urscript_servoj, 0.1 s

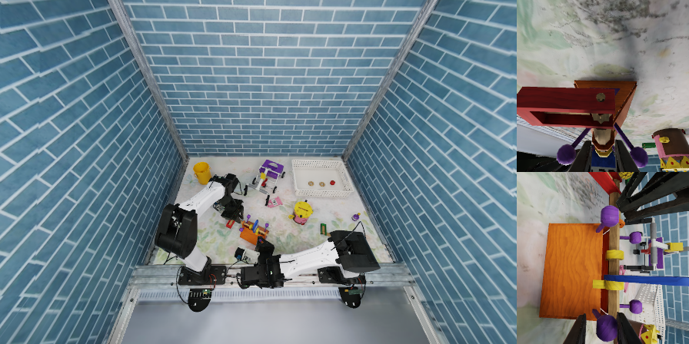R joints 94 106 63 -34 60 4, 116 56 94, 85 19 -50, 53 -23 82, 29. L joints -20 91 66 -68 24 -83, 216 152 103, -20 -36 -91, 89 -45 -1, 22. Camera -138 74 864, 65 -1 -76, -1 -100 1
servoj([1.6466, 1.8469, 1.1066, -0.5939, 1.0451, 0.0663]) # right
rq_move(174) # right
servoj([-0.3557, 1.5929, 1.1480, -1.1900, 0.4201, -1.4440]) # left
rq_move(193) # left

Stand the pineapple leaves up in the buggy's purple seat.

servoj([1.7262, 1.7132, 1.1565, -0.8496, 1.0361, 0.2580]) # right
rq_move(142) # right
servoj([-0.2592, 1.6253, 1.4141, -1.4409, 0.3758, -1.2191]) # left
rq_move(161) # left
